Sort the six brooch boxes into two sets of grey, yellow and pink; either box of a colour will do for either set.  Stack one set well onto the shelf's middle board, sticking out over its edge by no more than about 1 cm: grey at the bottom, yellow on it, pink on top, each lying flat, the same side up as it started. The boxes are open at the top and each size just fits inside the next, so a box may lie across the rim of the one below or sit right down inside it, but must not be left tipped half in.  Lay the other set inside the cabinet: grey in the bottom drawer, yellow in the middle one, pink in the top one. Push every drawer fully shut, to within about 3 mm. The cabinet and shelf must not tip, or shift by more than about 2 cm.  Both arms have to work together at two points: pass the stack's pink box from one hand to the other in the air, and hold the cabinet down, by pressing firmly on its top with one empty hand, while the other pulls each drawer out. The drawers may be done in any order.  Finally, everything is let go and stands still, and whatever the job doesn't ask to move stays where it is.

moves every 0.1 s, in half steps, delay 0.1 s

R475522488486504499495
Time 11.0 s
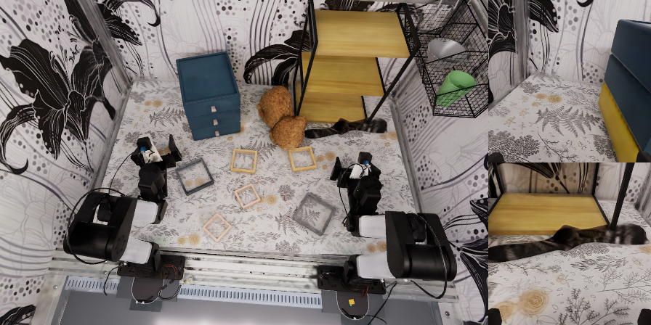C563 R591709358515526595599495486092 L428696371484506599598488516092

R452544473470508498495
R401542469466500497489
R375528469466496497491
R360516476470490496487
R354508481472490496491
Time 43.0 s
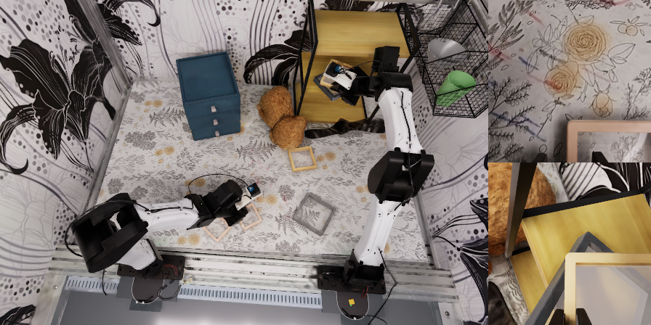C563 R574680413454566560543457580008 L500729324554579528547499412013

L498500500500500500487
R500508498498500500491 L500500498500502500494
R500510498498500500491 L500500498500500500494
R500510498498500500495 L498500500500500500494
R500510498
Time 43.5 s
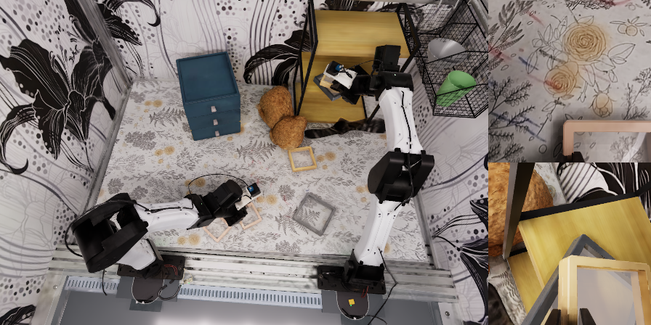C563 R574679413454565561542456579011 L500729324554579528547499412006

R500510498
R500508498
R500504498498500500510 L481486485493502511494
R500500498500500500510 L462470471486502521494
R497490486496502500508 L458422479485500519494
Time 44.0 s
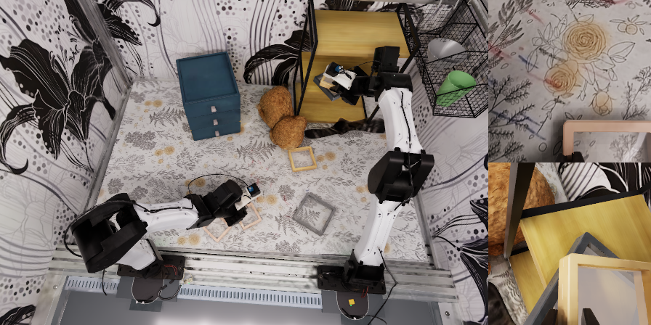C563 R574680413454566560542457580018 L499728323552581527547499412006

R494480474490502501500 L466378497491500513494
R488444471498502500519 L471358536496490502494
R482408471508500501518 L461364565498482500494
R477396436519502507511 L471388590496474502494
R471392402523504512500 L492400603494474502494
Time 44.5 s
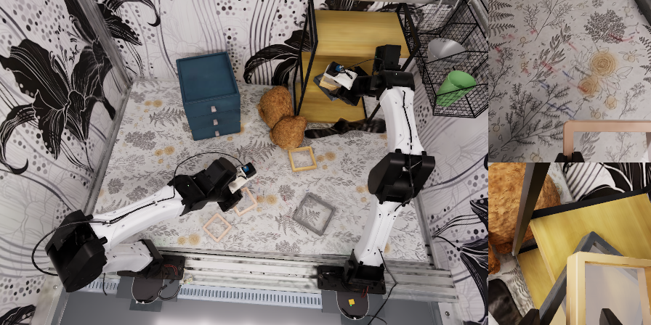C563 R573676409454566559543458580041 L493702333548581533557500418006

R442408372522508532509 L518412613494478502494
R415410382528510552508 L529422618494478502494
R384442398523512568516 L537432616494482502494
R371464411518516579512 L540436613496482500494
R370470419518518585518 L539442599500486498494
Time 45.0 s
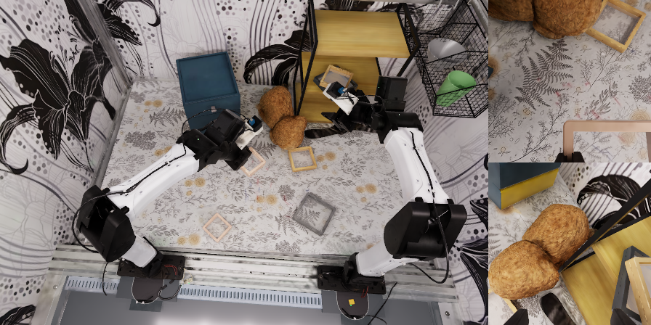C563 R558670379445551566559467574061 L502686359544581539567500426006

R374460421521520591512 L536448586504490496494
R380444421529520590517 L518464551502494496494
R386432422533522590512 L504478526
R398460427523512566512 L494490506
R413492432509502543506 L494490504
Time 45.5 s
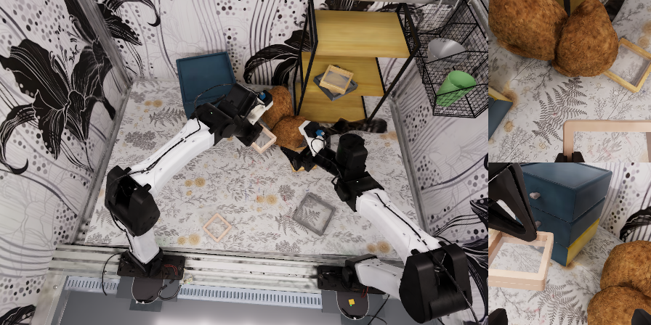C563 R529678355431520570570494571086 L507681369543580542569500428006

R456486469508504527500 L498488504
R486476495507508518500 L498488506
R503462512509510513500 L500488506
R505466514509508511500 L500492504
R505472512507506510500
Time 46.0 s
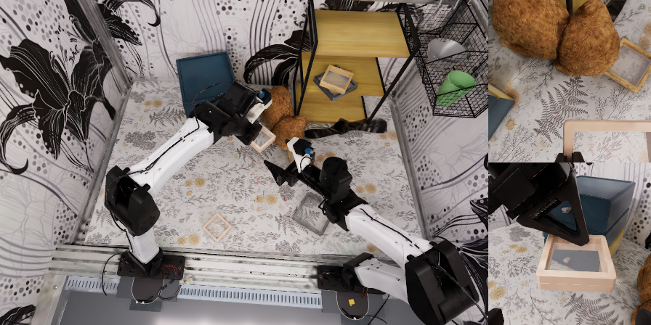C563 R523679350429514569570499571089 L506679370543580542570500429006

R503474510507506508500
R502482506504504506500
R502488504
R502492504
R500494502
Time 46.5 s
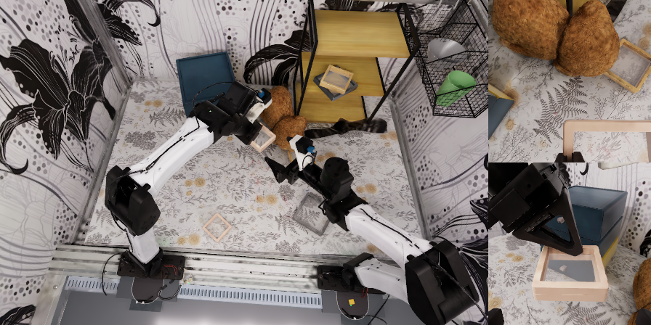C563 R523676351431510571572500570089 L507680370543580542570499429006

hold
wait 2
R484498521504504502500
R471498542506506504500
R462506551504506502500
R459512545
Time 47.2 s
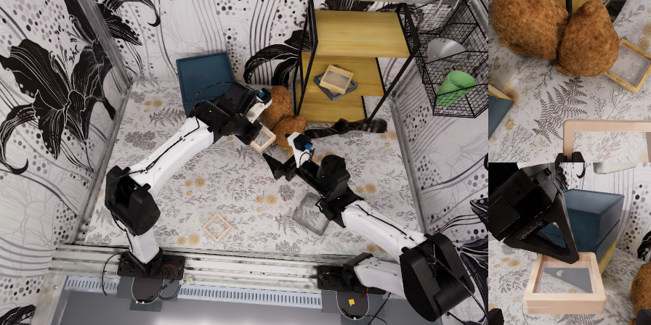C563 R521677355432509573573499568089 L507680370544580542570499429006

R462508533500500500500
R462508529500498500500
R473506520
R483508509
R490508503
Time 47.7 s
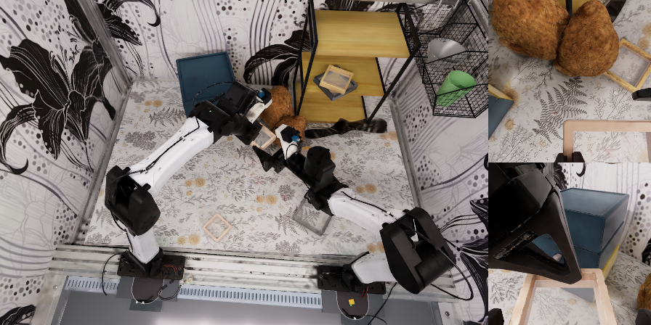C563 R515678361432509573573499568089 L507680370544580542570499429006

R492504501
R492506501
R492506501
R494506502
R496506502
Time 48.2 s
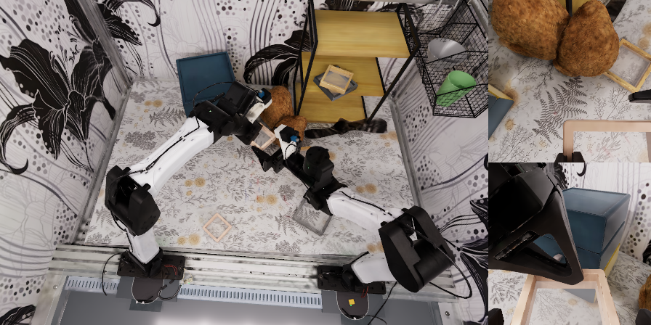C563 R514679361432510573573499569089 L507680370544580542570499429006

hold
hold
hold
hold
R500498500500498500460
R500500500500498500460
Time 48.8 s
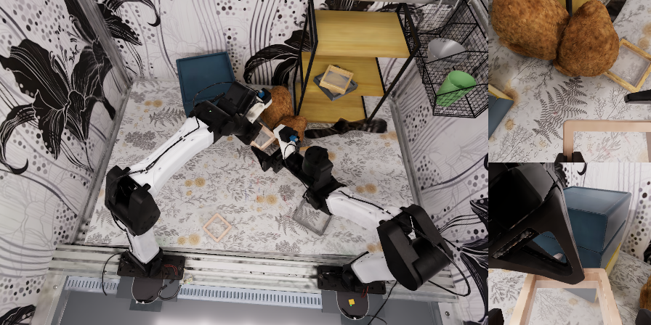C563 R514679361431509572573499569070 L507679370544580542570499429006

R500500500498500500460
R502500500498500500460
R502500500498500500460
R502502500498500500460
hold
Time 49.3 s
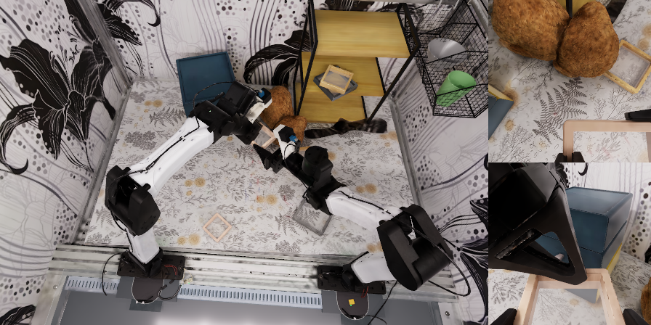C563 R514679361431509572572499569069 L507679370544580542570499429006

hold
L500500500500500502521
L500500500500500502521
L500500500500500502516
L498504498
L498506498
R500496500 L498506498
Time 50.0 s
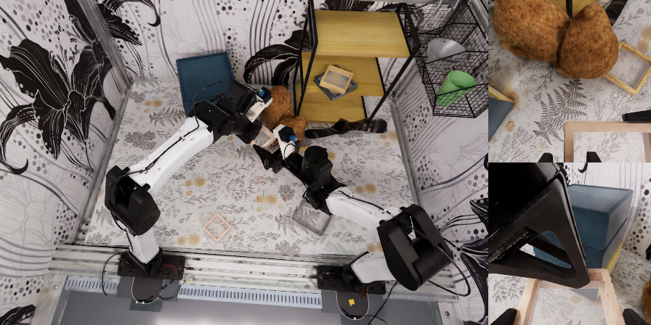C563 R514680361431511572573501569069 L507679370544579542570499429026

R500496500 L489492485492502507500
R500496500 L480476469485502513500
R500496500 L484428475490508507500
R500496500 L487394485498512500500
R527504484498500496490 L458414529509514491494
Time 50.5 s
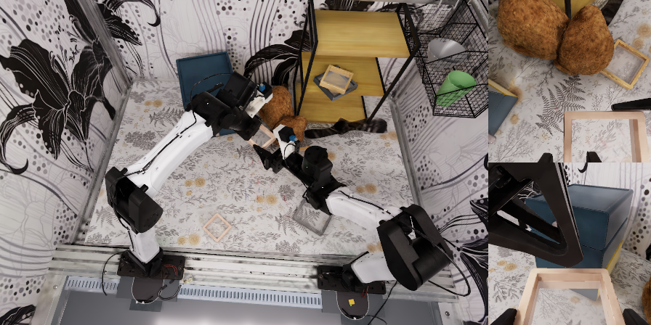C563 R514680361432511572573501569069 L506670369543580541569499428026

R552514470491500493490 L427450572515514485494
R596510491487510491490 L393502594509510487490
R622512519483520489490 L385508599511510485493
R634514548479528488490 L395506592513514485491
R633516556477528488490 L400510590513516485494
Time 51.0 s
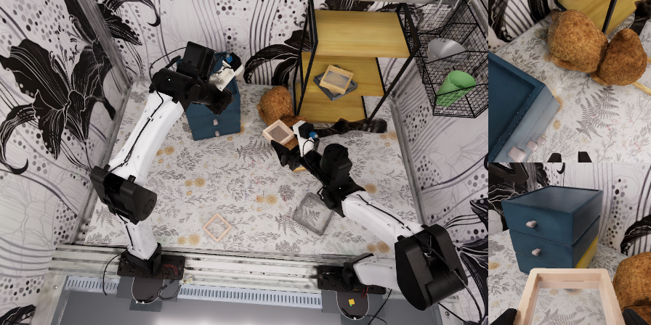C563 R530677364440513579579501561069 L485661385548574547570500428013

R629500561481528489490 L402518589509514485494
R627492561485528491490 L402516589507510485500
R629496563483530489490 L418502580509506487494
R631506564481532489490 L431496567509500489500
R631512564479532492490 L468496534505502492500
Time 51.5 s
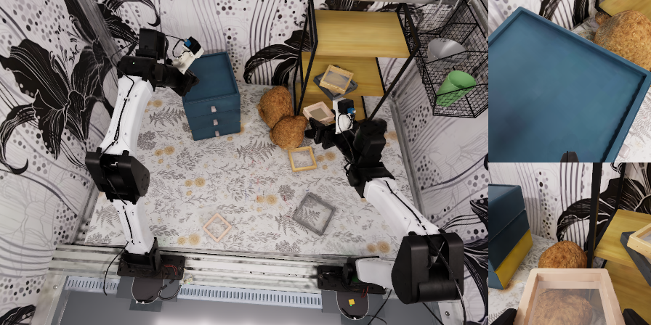C563 R560671378463521590593501538069 L461665405551569551571499430000

R629514565479532492490 L495498510502506494500
R604504556486524495490 L512498497502508494500
R582498546492518497490 L514498497502508494500
R544506525494510498490 L512500497500506494500
R519514513494504498490 L510500497500506496500
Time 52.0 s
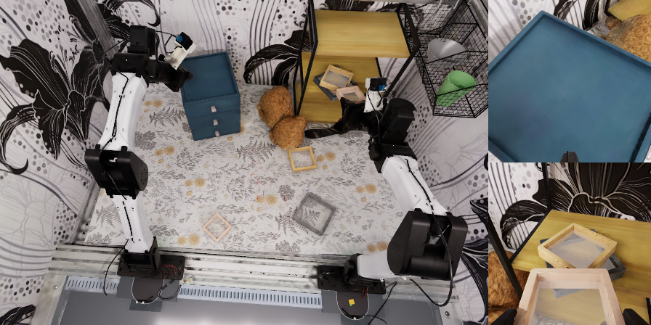C563 R584666391482526595598500519069 L457664408552567552571499430000

R504522504494500498490 L508502499
R502522504494500498490 L506502500
R500520504494500498490 L504504500
R500520504494500498490 L502504502
R502518504 L500504502
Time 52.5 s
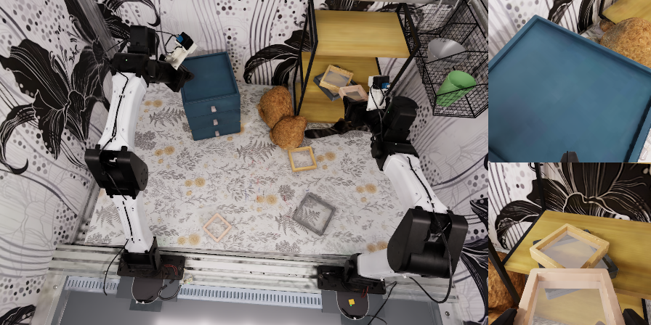C563 R585668391482528594598501518069 L458664408554566551570498429000

R500508502 L500504502
hold
hold
hold
hold
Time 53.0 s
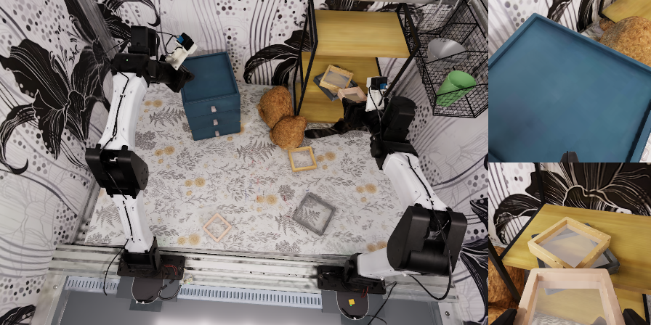C563 R585669391482529594598500518069 L458665408554567551570498429000

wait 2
R497476542524502502490
R492452583547504507490
R483470620547502509490
R472492630541500509490
R472498608527498506490
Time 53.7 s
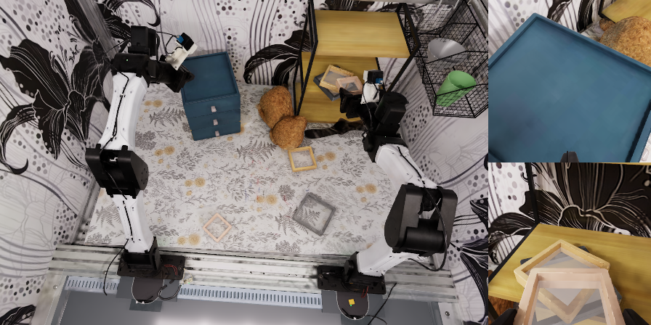C563 R583671407483516597598499518069 L458665408554567551570498429000

R476500584516500503490
R484500549510498503490
R486508529506498504490
R489514513
R490514507
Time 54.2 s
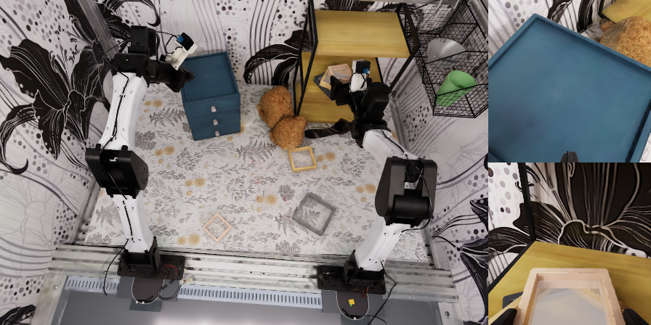C563 R581674418482511598598498519069 L458665408554567551570498429000

R490504505
R490504503
R492504503
R494502500
R498502500
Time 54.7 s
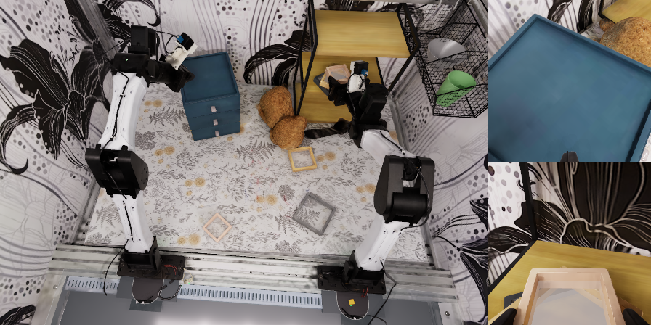C563 R580674419481510598598499519069 L458665408554567551570498429000

hold
hold
R500502500500500500524
R500502500500500500524
R500502500500500500521
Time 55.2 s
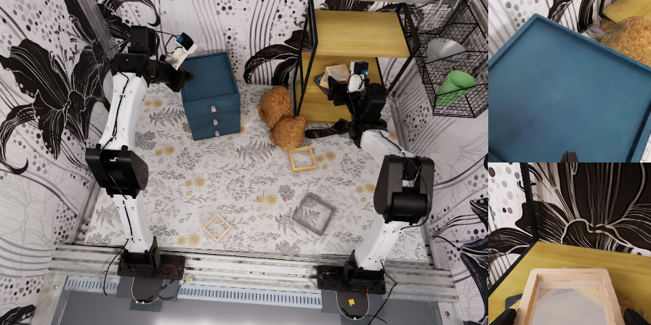C563 R580674419481510598598500519091 L458665408554567551570498429000

R500504500
R500506500
R500506500
R502496474500498500500
R504486450502496500500
R522492420498504500500
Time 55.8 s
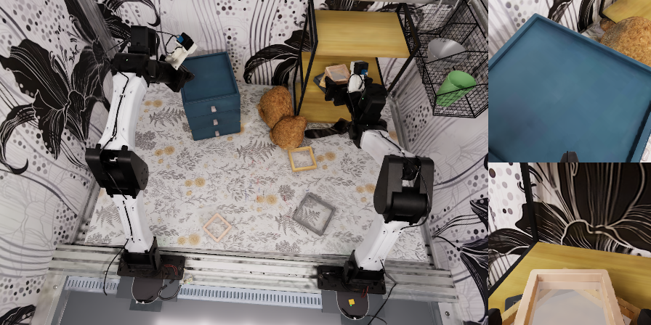C563 R580677418481511597598500519091 L458665408554567551570498429000

R539478403498512500500
R550494386488536499484
R553514378478558500484
R519544398466576499460
R476566426456584495467
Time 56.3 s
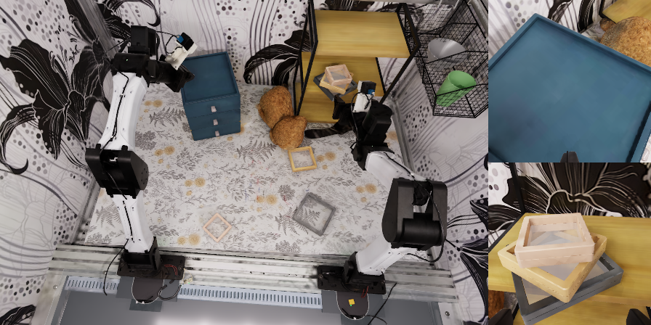C563 R584680398501521598600502499061 L458665408554567551570498429000

R456562471462564497469
R466550501470546496485
R504524532484526497493
R519510547492510497500
R521502545496504496500
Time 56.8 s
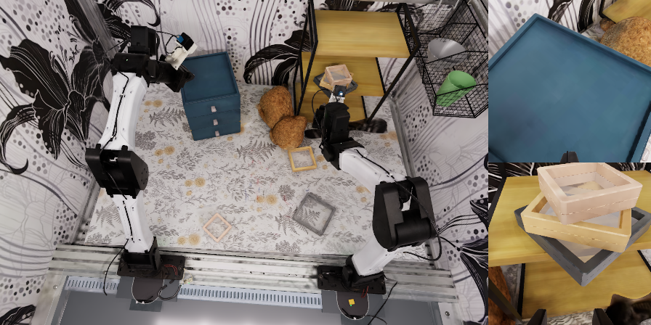C563 R571687400520536591598499479030 L458665408554567551570498429000

R521498541
R517496537
R514498533
R516494533496500498500
R517490535498500498500
